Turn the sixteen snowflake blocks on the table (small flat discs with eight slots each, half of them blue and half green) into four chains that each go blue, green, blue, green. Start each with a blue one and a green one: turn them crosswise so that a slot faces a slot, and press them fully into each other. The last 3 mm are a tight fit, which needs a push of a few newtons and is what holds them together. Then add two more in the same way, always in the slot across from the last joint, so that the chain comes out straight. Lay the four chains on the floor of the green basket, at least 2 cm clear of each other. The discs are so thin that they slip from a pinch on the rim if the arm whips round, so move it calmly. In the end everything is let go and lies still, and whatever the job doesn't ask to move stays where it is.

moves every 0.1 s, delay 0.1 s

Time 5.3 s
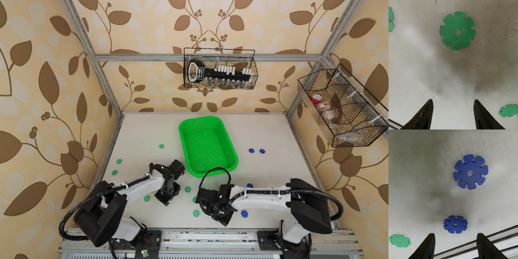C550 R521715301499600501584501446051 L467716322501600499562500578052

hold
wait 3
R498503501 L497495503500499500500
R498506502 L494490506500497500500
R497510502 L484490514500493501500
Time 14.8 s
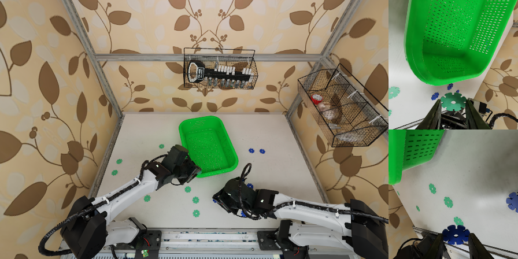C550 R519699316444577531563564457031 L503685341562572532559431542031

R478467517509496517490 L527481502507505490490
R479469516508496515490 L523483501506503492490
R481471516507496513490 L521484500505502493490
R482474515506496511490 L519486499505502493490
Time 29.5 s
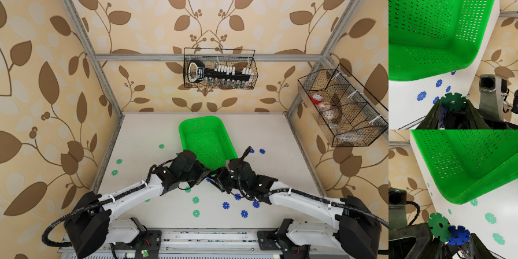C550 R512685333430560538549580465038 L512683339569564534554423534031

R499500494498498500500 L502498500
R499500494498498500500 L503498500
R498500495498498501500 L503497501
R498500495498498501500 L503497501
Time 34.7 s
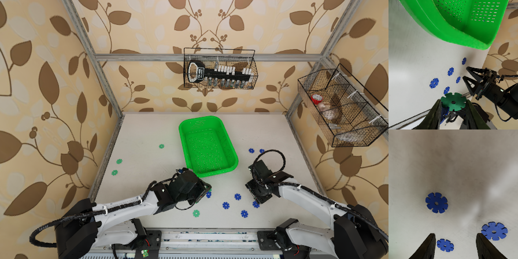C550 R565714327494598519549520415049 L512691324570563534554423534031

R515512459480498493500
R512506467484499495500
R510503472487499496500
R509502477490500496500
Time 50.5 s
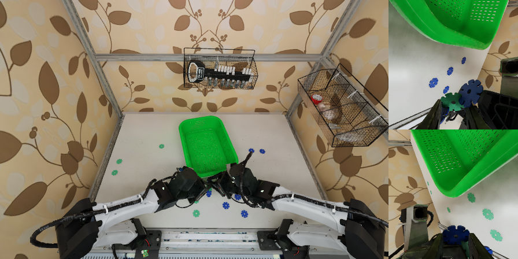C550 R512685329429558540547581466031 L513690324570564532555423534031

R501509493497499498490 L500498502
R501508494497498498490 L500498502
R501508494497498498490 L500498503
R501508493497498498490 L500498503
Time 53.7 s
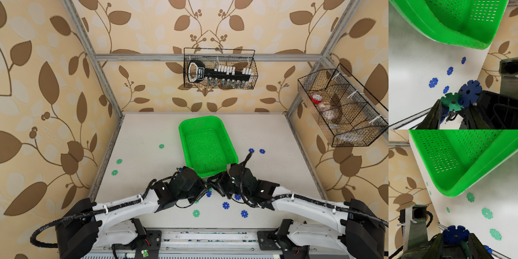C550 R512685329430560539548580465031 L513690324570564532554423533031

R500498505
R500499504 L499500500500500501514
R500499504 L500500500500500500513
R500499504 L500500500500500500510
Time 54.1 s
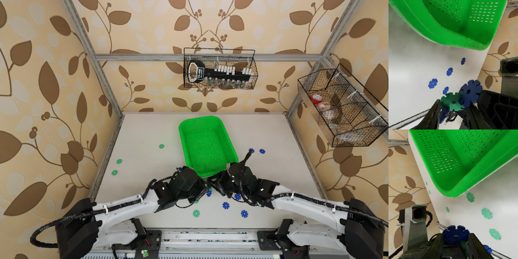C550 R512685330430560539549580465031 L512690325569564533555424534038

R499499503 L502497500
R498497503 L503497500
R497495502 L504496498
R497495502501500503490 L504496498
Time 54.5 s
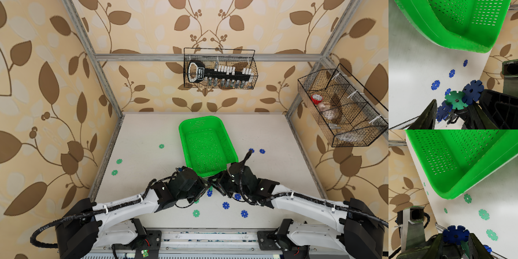C550 R513686330431561538551579465031 L511691325568565533556424534042

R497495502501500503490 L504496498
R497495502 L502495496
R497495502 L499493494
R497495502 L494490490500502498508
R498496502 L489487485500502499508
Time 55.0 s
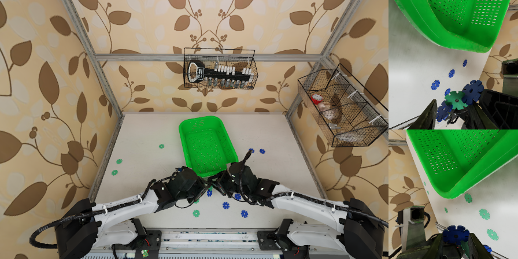C550 R513686330430561538550579465031 L511690325568565534555424534044

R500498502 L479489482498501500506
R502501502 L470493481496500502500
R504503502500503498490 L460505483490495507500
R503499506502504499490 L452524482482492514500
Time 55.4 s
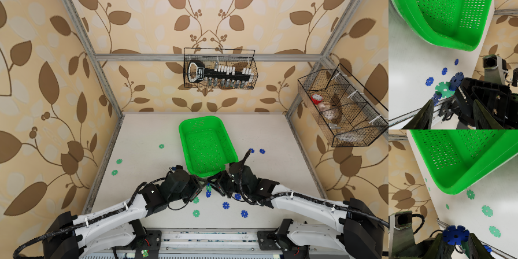C550 R512686328428561533550579465031 L506680325572556541547417530050

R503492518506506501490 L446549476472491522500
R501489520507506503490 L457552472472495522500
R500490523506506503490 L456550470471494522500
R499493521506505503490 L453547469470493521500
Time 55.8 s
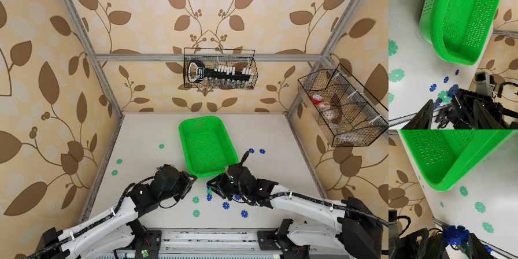C550 R512689326429564531553577464031 L495681327563562546546422542050

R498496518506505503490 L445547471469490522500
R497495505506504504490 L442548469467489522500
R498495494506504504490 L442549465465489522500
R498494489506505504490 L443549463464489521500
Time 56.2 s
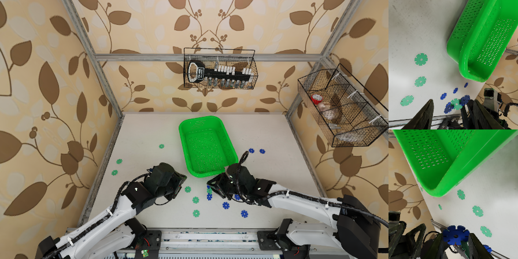C550 R512692327430565531554575463031 L482686330548574547546433559050

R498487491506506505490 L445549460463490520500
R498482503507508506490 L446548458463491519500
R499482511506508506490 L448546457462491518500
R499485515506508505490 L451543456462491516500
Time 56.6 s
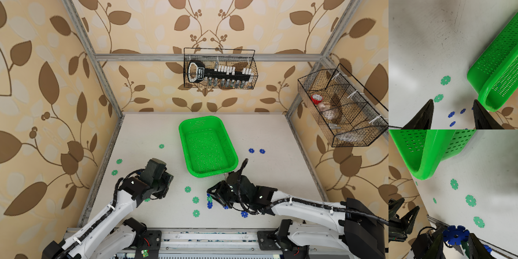C550 R512693319430565529555575464031 L467693332529586542540449577050

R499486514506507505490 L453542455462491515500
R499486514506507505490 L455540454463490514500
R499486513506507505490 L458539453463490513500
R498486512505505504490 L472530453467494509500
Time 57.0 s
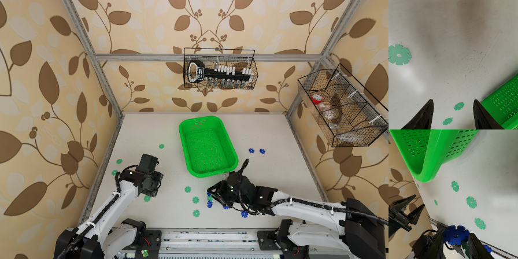C550 R512693321431564532554576463031 L452702333512595530530468590050

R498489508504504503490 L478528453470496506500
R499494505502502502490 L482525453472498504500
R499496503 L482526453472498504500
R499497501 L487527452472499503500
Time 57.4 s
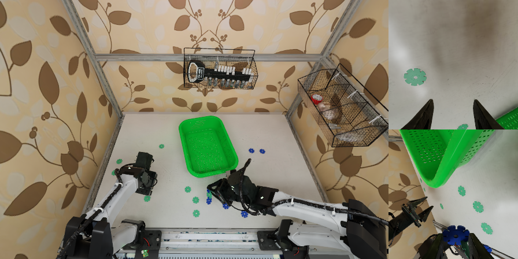C550 R512690323430561537550579464031 L443707334502597523523477595050

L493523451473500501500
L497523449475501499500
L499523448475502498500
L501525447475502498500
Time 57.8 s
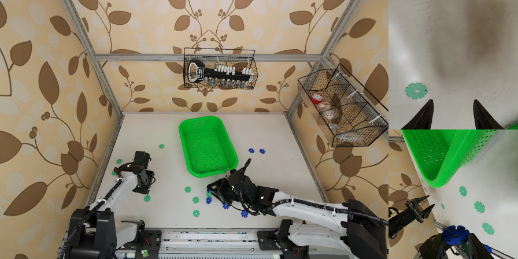C550 R512690323430561538549579464031 L439709336498598521521480596050

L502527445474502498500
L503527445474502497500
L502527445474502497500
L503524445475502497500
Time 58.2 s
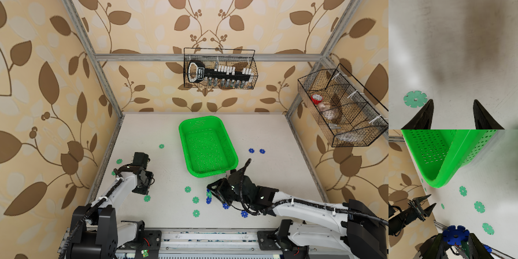C550 R512690323430561538549579464031 L438712336497598521521480596050

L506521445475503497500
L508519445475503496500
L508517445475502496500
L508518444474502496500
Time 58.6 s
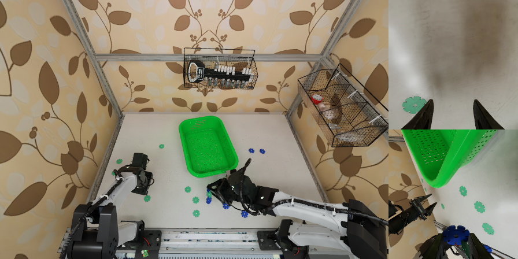C550 R512690323430561538549579464031 L437713336497598522522479595051

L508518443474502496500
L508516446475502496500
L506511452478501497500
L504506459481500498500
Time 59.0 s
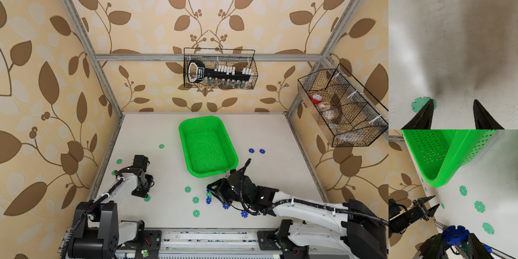C550 R512690323430560537549579464031 L438717331499599514522487597051

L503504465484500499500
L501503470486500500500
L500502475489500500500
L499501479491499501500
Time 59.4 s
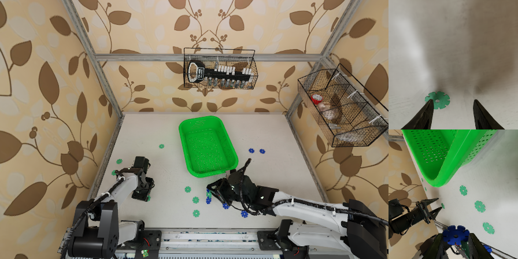C550 R512689323430561537549579464031 L439717327501600507523493597051

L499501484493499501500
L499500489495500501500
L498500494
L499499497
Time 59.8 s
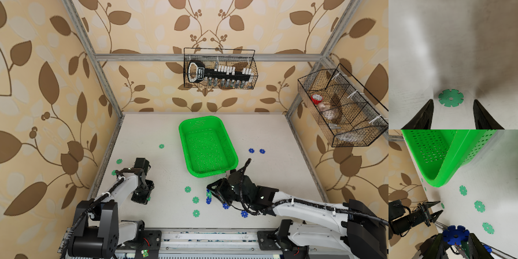C550 R512690323430561537550579464031 L439717323501600500523500597051

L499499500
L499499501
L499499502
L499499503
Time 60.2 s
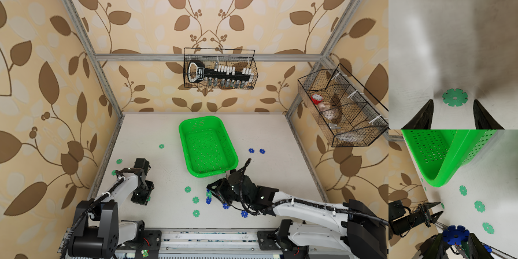C550 R512690323430561537550579464031 L438717322500600499523501597051

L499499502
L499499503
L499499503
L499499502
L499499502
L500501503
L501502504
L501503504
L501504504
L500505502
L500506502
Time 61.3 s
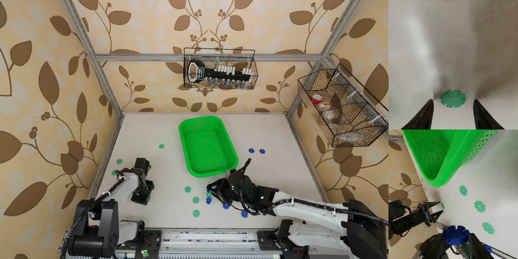C550 R512690323430561537550579464031 L438718323500600500523500597051

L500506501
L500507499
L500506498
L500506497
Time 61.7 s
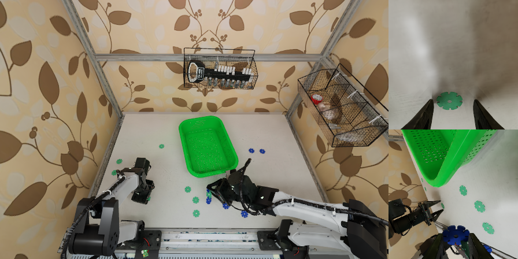C550 R512690323430561537550579464031 L439718324500600501523499597051

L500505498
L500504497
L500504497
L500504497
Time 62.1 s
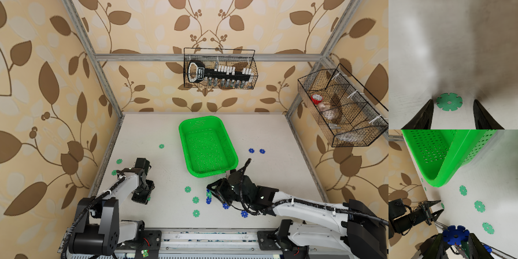C550 R512690323430561537550579464031 L438719324500600501523499597051

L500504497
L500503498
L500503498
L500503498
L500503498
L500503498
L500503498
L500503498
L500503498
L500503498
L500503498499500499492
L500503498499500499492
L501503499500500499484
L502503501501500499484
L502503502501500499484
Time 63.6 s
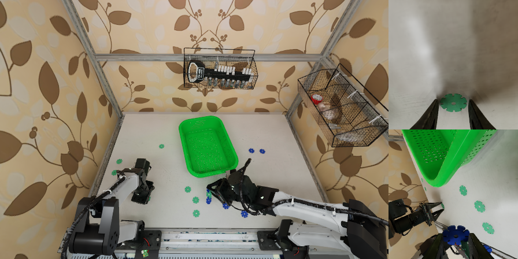C550 R512690323430561537550579464031 L438719322499600499523501597035

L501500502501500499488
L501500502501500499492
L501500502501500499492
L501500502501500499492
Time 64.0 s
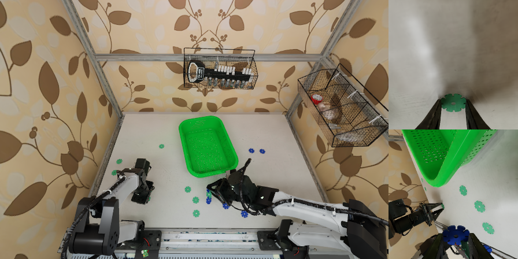C550 R512690323430561537550579464031 L438719322499600499523501597031

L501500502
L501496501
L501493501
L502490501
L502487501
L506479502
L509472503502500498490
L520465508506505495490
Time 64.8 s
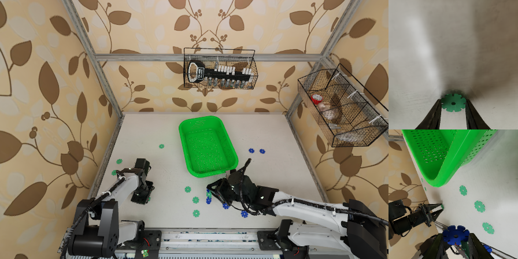C550 R512690323430561537550579464031 L439717322499600499523501597031

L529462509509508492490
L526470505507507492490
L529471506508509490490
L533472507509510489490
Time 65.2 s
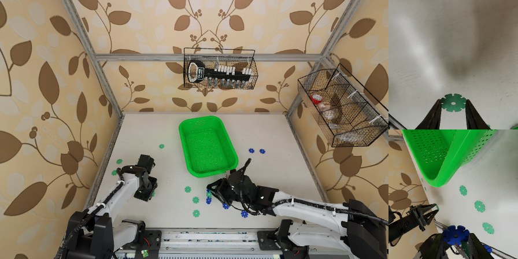C550 R512690323430561537550579464031 L445709325505600507531492595031

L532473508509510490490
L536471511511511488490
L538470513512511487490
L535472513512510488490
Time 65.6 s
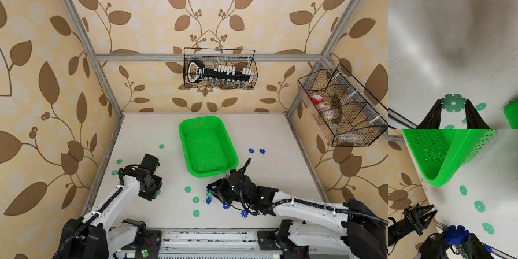C550 R512690323430561537550579464031 L454705325513598513540483590031

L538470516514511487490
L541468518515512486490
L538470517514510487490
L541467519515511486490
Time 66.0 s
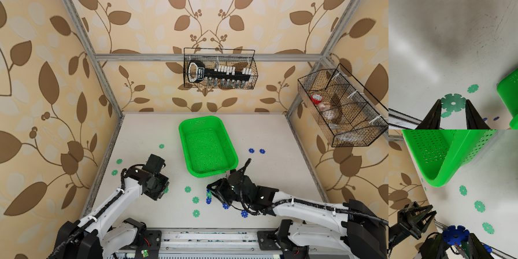C550 R512690323430561537550579464031 L463701327524595519549472582031

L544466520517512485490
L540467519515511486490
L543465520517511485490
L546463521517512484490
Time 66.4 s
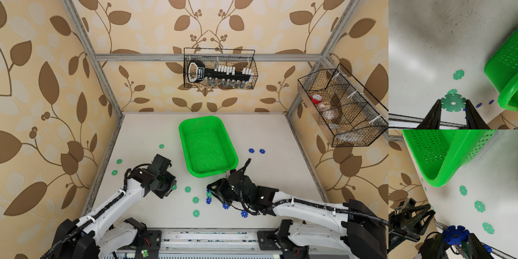C550 R512690323430561537550579464031 L474697330535590525555458572031

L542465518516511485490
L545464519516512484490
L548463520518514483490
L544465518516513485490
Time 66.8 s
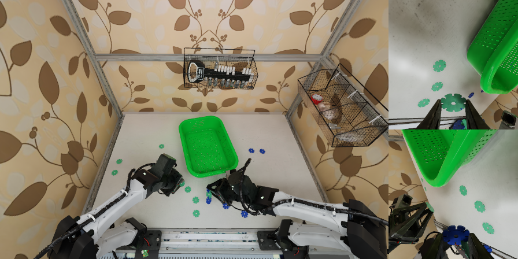C550 R512690323430561537550579464031 L483694332545584529557448563031

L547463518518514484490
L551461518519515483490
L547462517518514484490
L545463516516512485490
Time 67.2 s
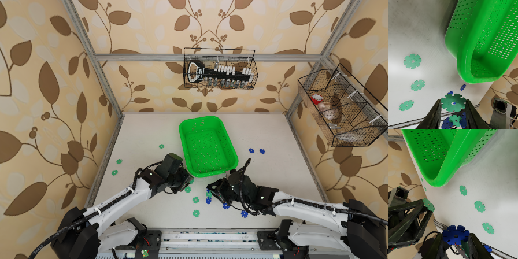C550 R512690323430561537550579464031 L495691335557576530559436549031

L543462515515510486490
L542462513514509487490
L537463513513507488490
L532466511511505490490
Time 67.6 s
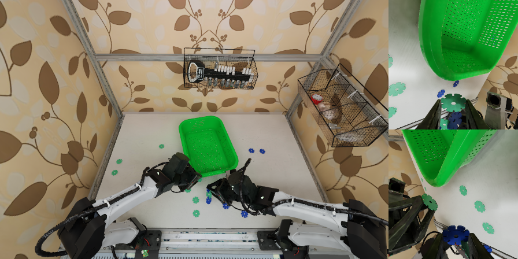C550 R512690323430561537550579464031 L503690336563572530559431542031

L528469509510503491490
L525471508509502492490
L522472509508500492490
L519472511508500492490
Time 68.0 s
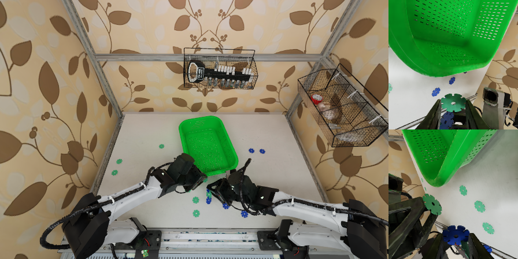C550 R512690323430561537550579464031 L508690335565570528559429538031

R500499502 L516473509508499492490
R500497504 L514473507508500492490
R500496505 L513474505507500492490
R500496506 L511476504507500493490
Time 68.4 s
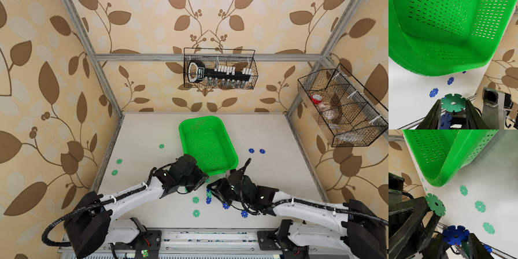C550 R512689323429560537549580465031 L510689334566569529559428538031

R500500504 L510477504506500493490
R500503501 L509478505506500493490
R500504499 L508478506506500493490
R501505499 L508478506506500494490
